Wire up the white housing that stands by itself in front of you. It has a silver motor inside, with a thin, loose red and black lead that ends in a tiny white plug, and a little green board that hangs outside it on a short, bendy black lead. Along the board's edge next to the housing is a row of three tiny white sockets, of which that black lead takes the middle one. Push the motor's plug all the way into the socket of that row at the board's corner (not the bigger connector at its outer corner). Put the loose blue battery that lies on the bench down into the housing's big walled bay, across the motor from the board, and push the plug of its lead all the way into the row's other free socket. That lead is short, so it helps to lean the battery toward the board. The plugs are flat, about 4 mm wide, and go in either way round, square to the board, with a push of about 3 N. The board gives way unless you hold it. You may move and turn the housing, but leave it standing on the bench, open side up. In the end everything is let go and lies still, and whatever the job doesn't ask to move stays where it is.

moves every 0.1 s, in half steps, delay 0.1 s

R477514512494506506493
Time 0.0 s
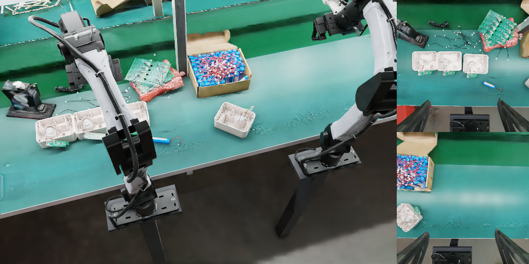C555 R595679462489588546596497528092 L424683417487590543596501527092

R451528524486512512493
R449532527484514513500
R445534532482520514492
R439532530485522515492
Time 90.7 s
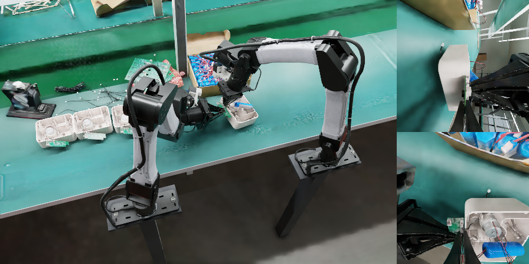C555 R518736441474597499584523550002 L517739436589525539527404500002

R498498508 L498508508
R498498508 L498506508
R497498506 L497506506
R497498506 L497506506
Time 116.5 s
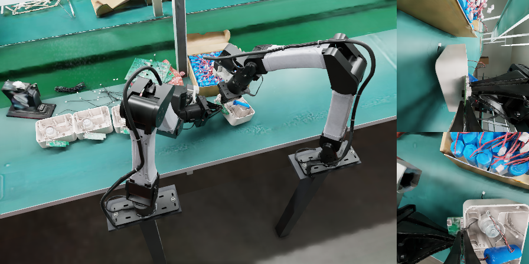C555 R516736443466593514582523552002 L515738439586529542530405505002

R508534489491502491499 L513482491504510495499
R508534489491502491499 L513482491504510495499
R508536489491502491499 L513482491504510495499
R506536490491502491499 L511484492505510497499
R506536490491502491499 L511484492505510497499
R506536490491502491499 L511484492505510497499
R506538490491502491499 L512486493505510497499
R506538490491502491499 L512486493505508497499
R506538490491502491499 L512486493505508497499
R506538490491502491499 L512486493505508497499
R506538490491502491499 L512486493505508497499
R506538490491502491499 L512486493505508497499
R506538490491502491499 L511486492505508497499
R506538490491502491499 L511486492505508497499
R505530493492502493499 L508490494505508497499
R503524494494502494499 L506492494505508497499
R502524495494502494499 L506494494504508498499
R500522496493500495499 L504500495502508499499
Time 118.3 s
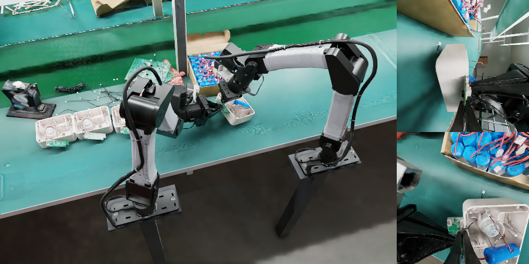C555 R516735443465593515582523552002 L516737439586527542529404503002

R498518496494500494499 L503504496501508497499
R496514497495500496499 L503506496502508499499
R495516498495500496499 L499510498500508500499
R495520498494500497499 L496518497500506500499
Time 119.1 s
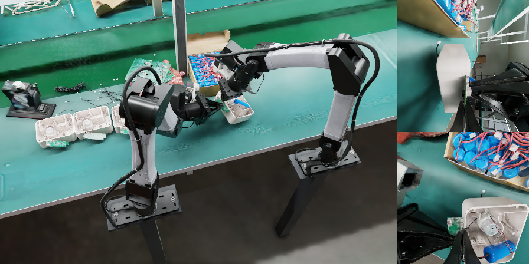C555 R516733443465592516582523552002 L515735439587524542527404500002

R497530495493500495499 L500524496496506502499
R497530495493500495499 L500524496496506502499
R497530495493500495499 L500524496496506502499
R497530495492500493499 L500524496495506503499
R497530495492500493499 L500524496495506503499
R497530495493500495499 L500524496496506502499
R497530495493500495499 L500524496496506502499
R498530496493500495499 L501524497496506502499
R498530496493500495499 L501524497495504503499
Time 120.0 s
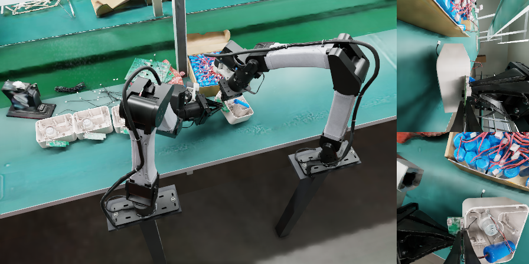C555 R516733443465592516582523552002 L515735439588524541527404499002

R498530496493500495499 L501522497495502503499
R498530496493500495499 L501522497495502503499
R498530496493500495499 L501522497495502503499
R498530496493500495499 L502522499495502503499
R498530496493500495499 L502522499495502503499
R498530496493500495499 L502522499495502503499
R498530496493502495499 L502522499495502503499
R498530496493500495499 L502522499495502503499
R498530496493500495499 L502522499495502503499
R498530496493500495499 L502522499495502503499
R498530496493500495514 L502522499495502503499
R498530496493502495512 L502522499495502503499
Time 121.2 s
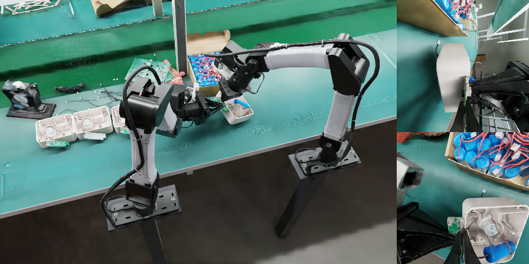C555 R516733443465592515582523552003 L515735439588524541527404498002

R499530498494502494508 L502522499495502503499
R501530502494502494500 L502522499492500502499
R501532502494502494500 L502522499492500502499
R501530502494502494500 L502522499492500502499
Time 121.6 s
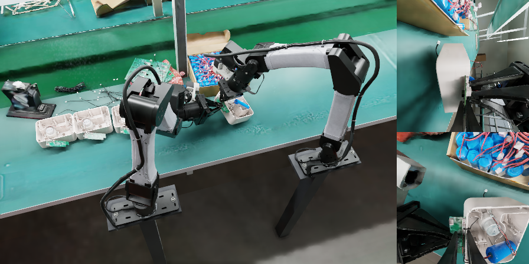C555 R516733443464592515582523552011 L515735439589524540527404497002

R501526502494502494500 L500522500492500502499
R502522504494502494500 L500522500492500502499
R503518505494502494500 L502522499492500502499
R503516505494502494500 L500522500492500502499
R502512508494502494500 L500522500492498502499
R501508511495502496500 L499522503493498504499
R499500514 L497522504493496504499
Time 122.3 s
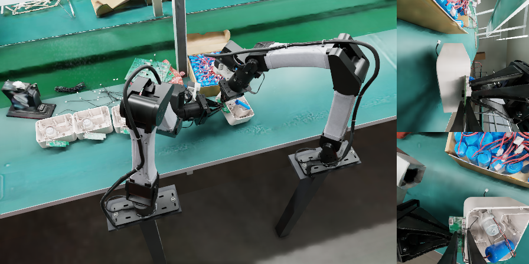C555 R517733442466593513582523552011 L516734438590523538526403497002

R500494516 L496524505493494504499
R498486517499502498506 L493524504493492504499
R496480518500502500506 L491526505491492505499
R493480520 L489526506491490505499
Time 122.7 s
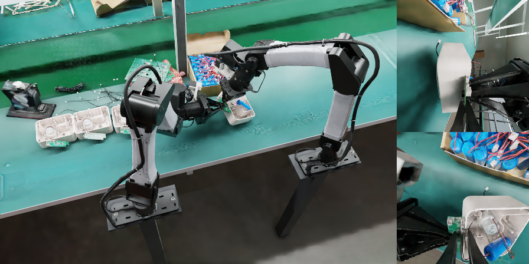C555 R518732442469594512583521551014 L517733438591521536525403494002

R485480519502500508500 L488528507489490506499
R485480519502500508500 L488530507489488506499
R484480517502500508500 L488528507489488506499
R484480517502500508500 L487528505489490506499
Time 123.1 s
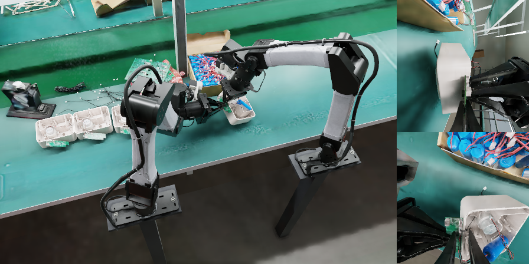C555 R519733442471595511584520551016 L518733438591521536525403494002

R483478518502502508500 L487524505491490505499
R482476514502502508500 L488522504493492504499
R484474513503500510500 L489520501492494502499
R487476509505500509500 L491520500492494502499
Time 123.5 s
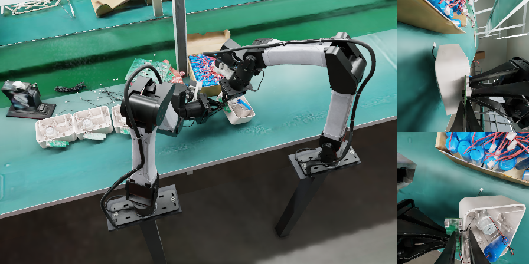C555 R518733443471595511584520551016 L517734439590522538526404495002

R488476507504500507500 L492518498492496502499
R488478504504500507500 L492518498492496502499
R491482505503500505500 L493518495492498502499
R507498501 L493514495494498501499
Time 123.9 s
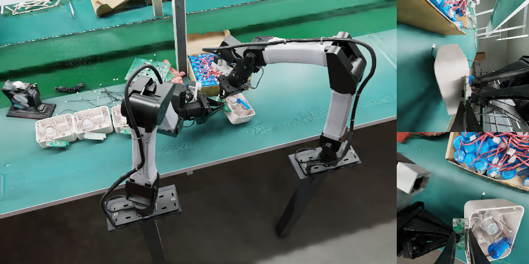C555 R516730444467594511583523551016 L517735439589523539526404496002

R511502499 L494510497
R511502499 L495508496
R511502499 L498504496
R512502501
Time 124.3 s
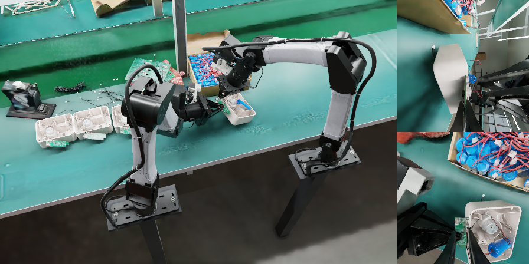C555 R515730444466593511582524552016 L517736438589524538527404498002

R511504499
R508506498
R508508498
R506508499
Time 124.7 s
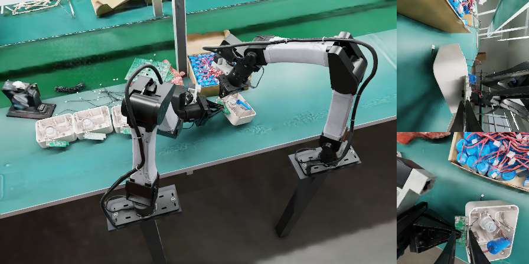C555 R516729444466593511582524552016 L516736438589524538527404499002

R506508499
R504506500
R503504501
hold
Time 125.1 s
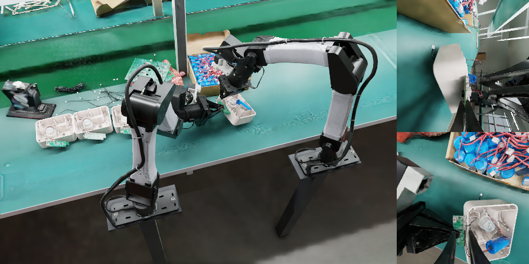C555 R516730444467594511583523551016 L516736438589524538527404499002

hold
R500494504498496496500 L497502499501496506499
R498488508496490493500 L495506498500494513499
R488478520493482490500 L488506499502492521499
R476476536490474490500 L488494502511492526499
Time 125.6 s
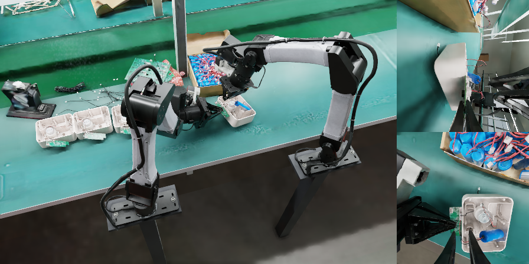C555 R519729443472596509583520553016 L515740437587530538531405505002

R481490544485470485506 L488492504516494530499
R482498543483464484506 L489490508520494533499
R479504541484462486506 L489488513521494532499
R472508537484462491500 L492486518522492529499
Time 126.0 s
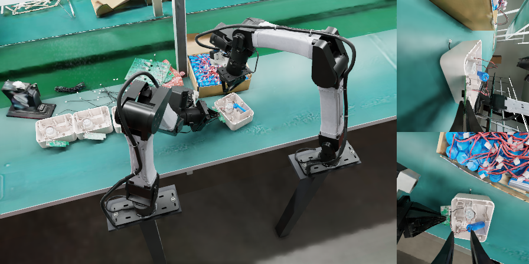C555 R520726449485599498578513561021 L513743434580545539545411508002

R473510526489470497500 L494482523520494521499
R479518516490478498500 L497480524518494517499
R486518508490482498500 L497480524515494515499
R488522507490484498500 L496482522515494515499
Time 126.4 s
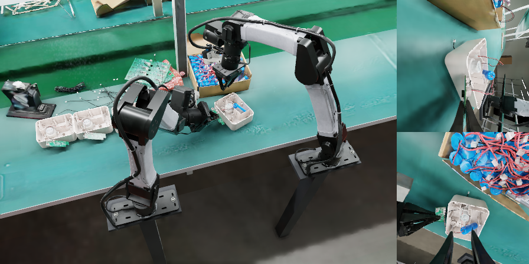C555 R518727452492599491570512571023 L512744434575551541554416506002

R488522507491488500500 L496482522513494511499
R488524507492492502500 L497480524513494507499
R486524508493496504500 L499478523512494505499
R486524508493498504500 L501478522511496503499
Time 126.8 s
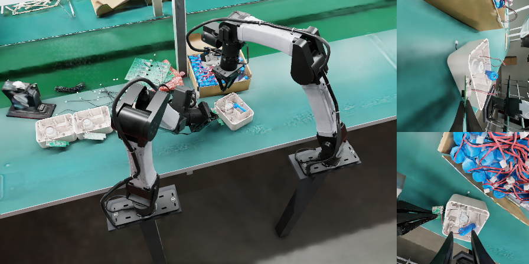C555 R518729452495599489566511574023 L511745434573554542557418505002

R488522504493500504500 L501478522511496503499
R488522504493500504500 L500478521511496503499
R488520504493500504500 L501478518510498502499
R489520501493500504500 L501478515509498500499
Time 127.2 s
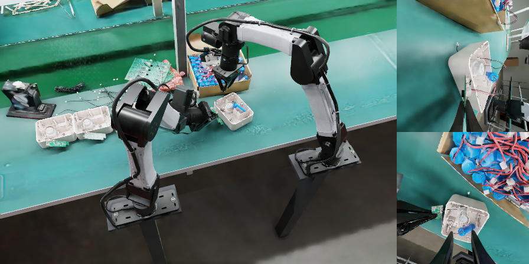C555 R518729452495599489566511574023 L511745435571555544559419505002

R489520501493500504500 L503480510506500499499
R489520501492500502500 L503486505
R495520498493500499500 L503492501
R496514500 L504498498
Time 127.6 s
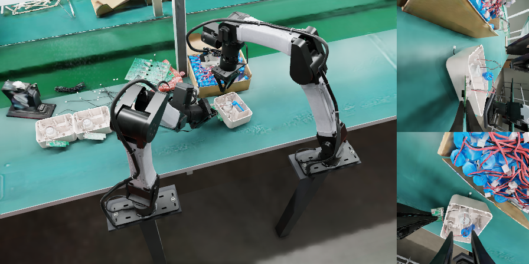C555 R518731453495599487566513574023 L511743437570554547559420503002

R496500500
R496496502
R497496504
R497496504
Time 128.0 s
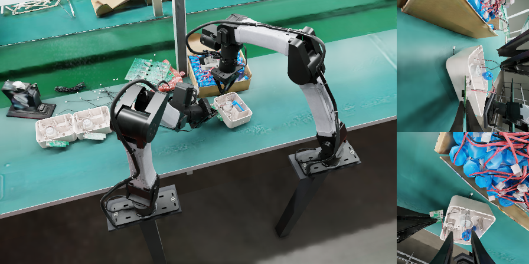C555 R517732452495599485566514574023 L511743437570554547559420503002

R497496504
R497496504
R497496504
R497496504
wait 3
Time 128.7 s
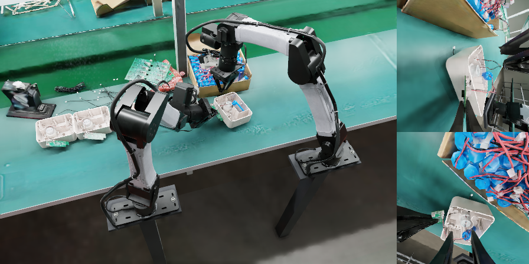C555 R517732453494599486566515574023 L511743437570554547559420503002

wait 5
R504508500504512500500
R505516502507526501500
R512524498508536498500
R517512493508542498500
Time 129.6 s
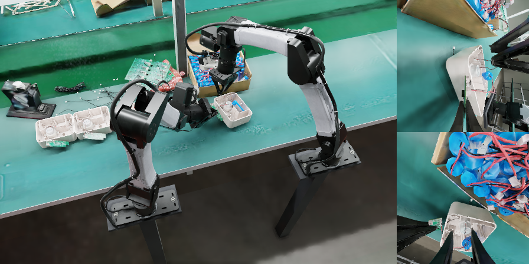C555 R516736453493599487569514571023 L511743437570554547559420503002

R512498496509536500496
R509494495509528500500
R508492494509518500500
R508496494507512501500
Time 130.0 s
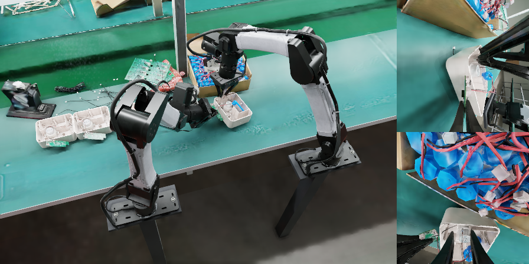C555 R517740454492599490580512559021 L511743437570554547559420503002

R506494494507508501500
R503492494505506502500
R505492493505504502500
R505496493505502502500
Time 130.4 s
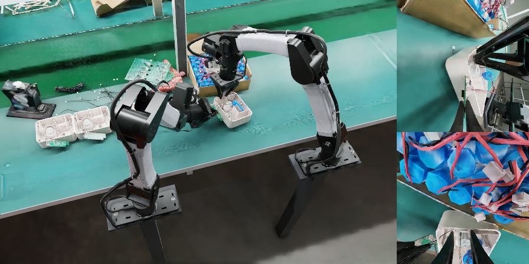C555 R517741454492599491582512557021 L511743437570554547559420503002

R506494490
R506494490
R508492489
R508492489
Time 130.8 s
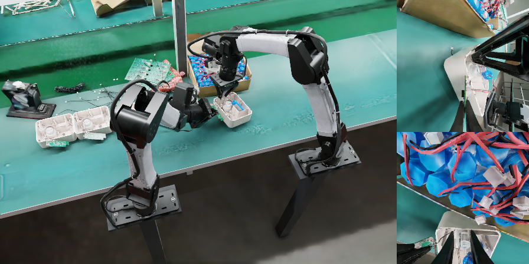C555 R517742454491599492581512557021 L511742437570554547559420503002

R508492489
R508492489
R505492493
R500492496
R497492499
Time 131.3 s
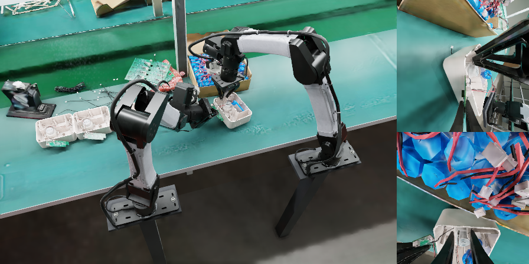C555 R518742453492599493582511556021 L511742437571553546559419503002

R498494501
R498494501
hold
hold
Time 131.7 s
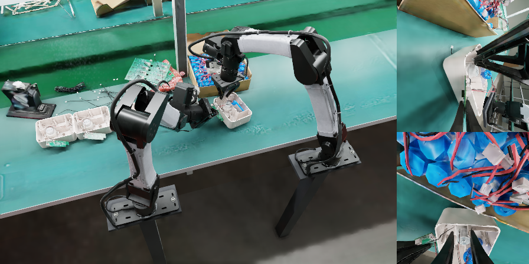C555 R518741453491599494582511556021 L511742437571553546559419503002

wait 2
R497500499500500500494
R495500498500500500494
R495500498500500500493
R495500498500500500495
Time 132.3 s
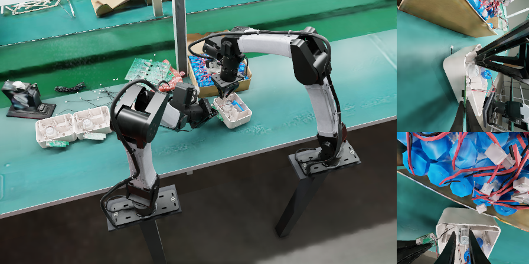C555 R518741453491599494582511556015 L511742437571553546559419503002

R496500502
hold
hold
hold
R496500502500500500487
